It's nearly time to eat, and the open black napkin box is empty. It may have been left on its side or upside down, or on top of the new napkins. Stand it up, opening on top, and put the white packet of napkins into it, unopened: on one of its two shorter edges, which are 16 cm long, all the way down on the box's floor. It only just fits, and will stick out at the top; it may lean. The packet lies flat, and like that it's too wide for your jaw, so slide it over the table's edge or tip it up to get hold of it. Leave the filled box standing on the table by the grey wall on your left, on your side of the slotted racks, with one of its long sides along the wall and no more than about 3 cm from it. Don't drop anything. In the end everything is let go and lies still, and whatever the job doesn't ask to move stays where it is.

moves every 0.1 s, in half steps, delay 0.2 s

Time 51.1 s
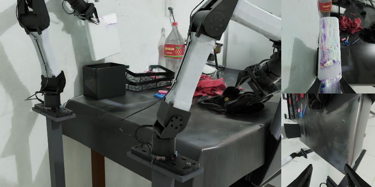C514 R582566511460567562547573450065 L450514638553569549567502426027

L498504500
L498504500
L500504500
L500504500
L500504500
L498504500
L498504500
L498504500
L496514502
L494522503500498500490
L494542505502500498490
L492560505504500498490
L492556505506502497490
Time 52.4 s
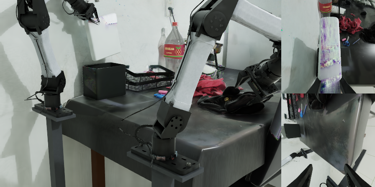C514 R582566511460567562547573450065 L450515638553569549567502426027

L495542508508504495490
L496520502508504497490
L495508494504506498490
L499506492500506500490
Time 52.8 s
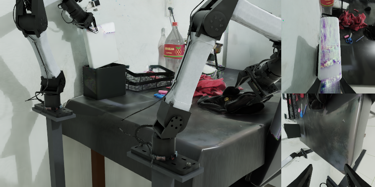C514 R582566511460567562547573450065 L448524639551570550568503427027

L501512494496504504490
L512520499489504507490
L518530506485504511490
L519544510483502515490
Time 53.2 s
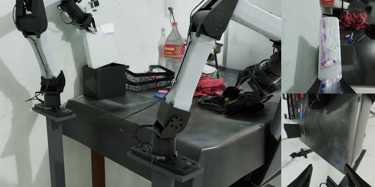C514 R582566511460567562547573450065 L447524639551569551567505426027

L515556509482500517490
L508572505485496513490
L502598502485496511490
L500626502481494510490
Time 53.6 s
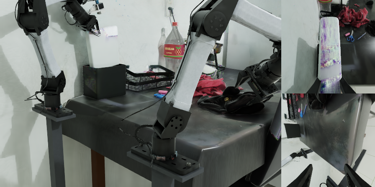C514 R582566511460567562547573450065 L450527641549573548565506424027

L495644494477494512490
L487634487473492516490
L482646480466492519490
L476650476462492523490
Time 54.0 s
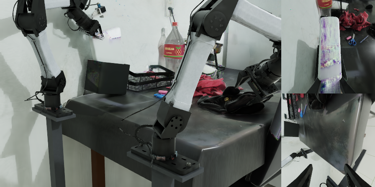C514 R582566511460567562547573450065 L454531645554566553564509424027

L472644471460492525490
L469638465456490526490
L465636461453490528490
L463634461453490528490
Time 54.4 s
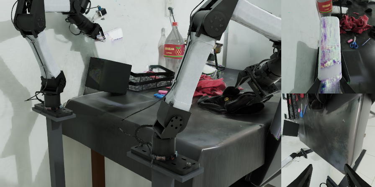C514 R582566511460567562547573450065 L456533647556561556563511424027

L463634459453490528490
L463646459453490530490
L463646459451490530490
L463644459451490530490
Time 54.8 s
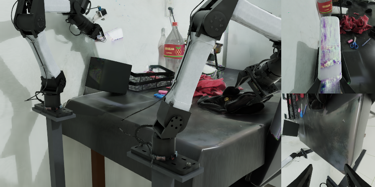C514 R582566511460567562547573450065 L456534647557560556563512424027

L462642457449490530490
L462642457449490530490
L462642457449490530490
L462642457449490530490
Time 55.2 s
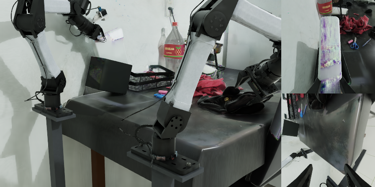C514 R582566511460567562547573450065 L456534647557560557563512424027

L462642457449490532490
L460642456449490532490
L460642456449488532490
L462642457449488530490
L460642456449490530490
L460642456449490532490
L460640456449490532490
L500500500500500500490
hold
L498510498
L498514500
L498514500
L496512500496498504490
L496512498494498503490
L494510495494498503490
L493506493492496503490
L489504491490496503490
L489502489490496503490
L489504487490496501490
L489504485488496501490
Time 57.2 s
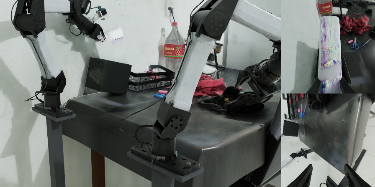C514 R582566511460567562547573450065 L456533647556560557563512424027

L489504485488496501490
L487502483488494501490
L485502483486494501490
L485502483486494499490
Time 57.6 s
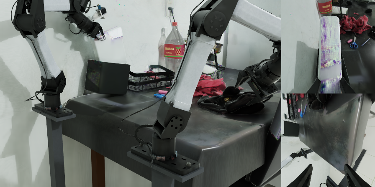C514 R582566511460567562547573450065 L455532646556561556564511424027

L484504481486494499490
L486506481486494499490
L486504479486494499490
L484504477486494499490
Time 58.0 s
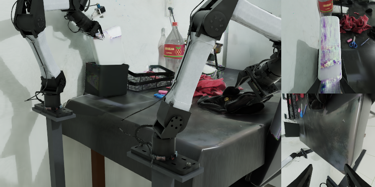C514 R582566511460567562547573450065 L454531645555563555565510425027

L484504475486494499490
L484504475486494499490
L484502475486494499490
L484498475486496499490
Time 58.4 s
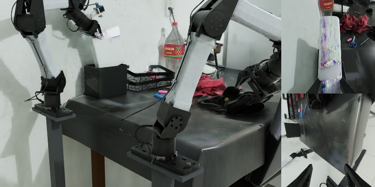C514 R582566511460567562547573450065 L453530644554564555566508425027

L482494474486496501490
L484488475488496501490
L486486477490498501490
L488488479492500501490
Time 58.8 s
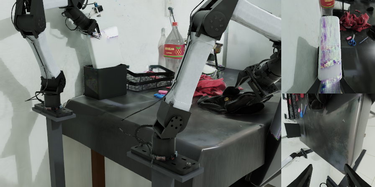C514 R582566511460567562547573450065 L451529642552567553567506426027

L489494483492500499490
L491498485494500499490
L495502488
L499500488
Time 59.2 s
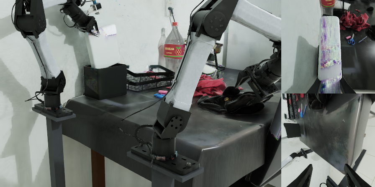C514 R582566511460567562547573450065 L449527641551568552568505427027

L499498490
L501498490
L501496492
L503496492
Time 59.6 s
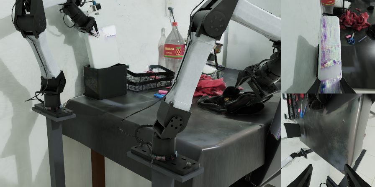C514 R582566511460567562547573450065 L449528640550569552569504427027

L503494494
L502494496
L502494496
L500494498
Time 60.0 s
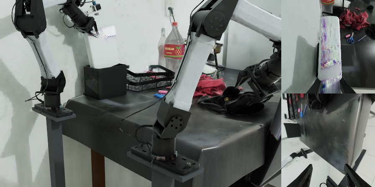C514 R582566511460567562547573450065 L449528640551570551568503427027

hold
hold
hold
hold
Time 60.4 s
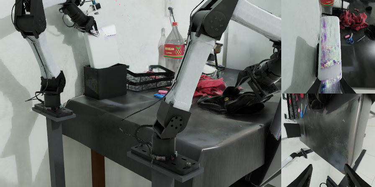C514 R582566511460567562547573450065 L449527639552569551568503427027

hold
L500504504
L499504506500498500490
L501512510502496502490
L503518512
L505526512500496504490
L503536514499494506490
L505542516497494508490
L504542518497494508490
L504540520497494508490
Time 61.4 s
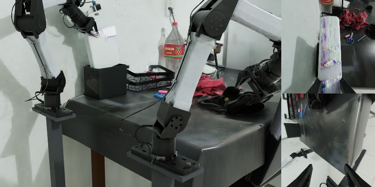C514 R582566511460567562547573450065 L449529639551570550568503426027

L506544523495492508490
L508548525495494508490
L508552527493492507490
L508552529495492508490
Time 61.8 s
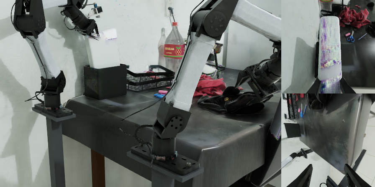C514 R582566511460567562547573450065 L450531639550571549567504426027

L510552529495494508490
L508556529497494508490
L508560527495494508490
L508564527495494508490
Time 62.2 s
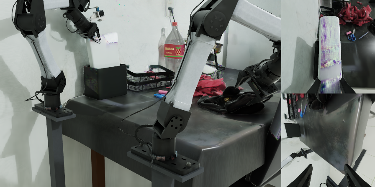C514 R582566511460567562547573450065 L451535641549573548567504426027

L508568525495494510490
L508568523495494510490
L508570523495494510490
L506568521493494507490
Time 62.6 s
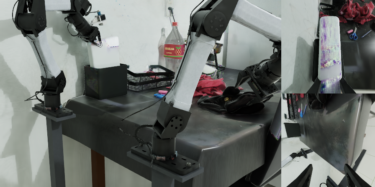C514 R582566511460567562547573450065 L452540642547574547567504426027

L504568518493494507490
L503566516495494508490
L503566514495494506490
L503568514495494506490
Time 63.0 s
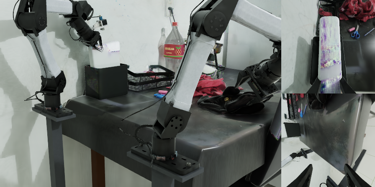C514 R582566511460567562547573450065 L453545643546575546567505426027

L501566512495494508490
L501558510495494508490
L499558508493494507490
L499560506491494507490
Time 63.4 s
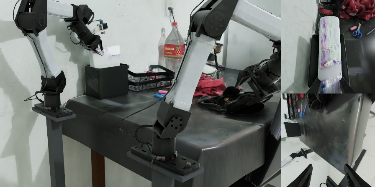C514 R582566511460567562547573450065 L453549644546576547567505426027

L498564504491494507490
L498566502489494507490
L496566500489494509490
L496566498487494509490
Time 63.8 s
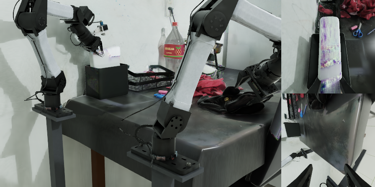C514 R582566511460567562547573450065 L453551644546575547567505426027

L496564498487494509490
L496562496487494509490
L496560496487494509490
L496558496487494509490
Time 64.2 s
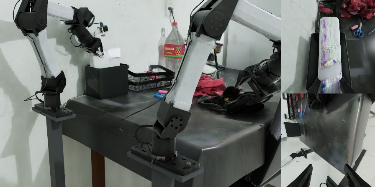C514 R582566511460567562547573450065 L453552644546575547567505426027

L494556495487494509490
L494556495487494509490
L494548495487496509490
L492526495491496507490
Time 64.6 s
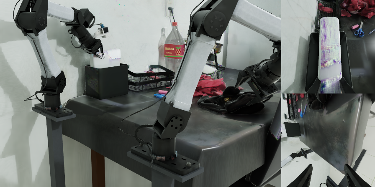C514 R582566511460567562547573450065 L453555644545576546567505426027

L494502499
L494502497
L496502498
L496502498
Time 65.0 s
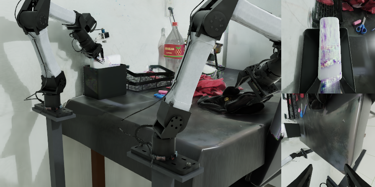C514 R582566511460567562547573450065 L453559644543579544568503427027

L496502498
L496502498
L496502498
L496502498
L496502498
L496502498
L496502498
L496500498500500502538
L496500498500500500538
L498498500500500500531
L507490507505502494500
L511488507506502495500
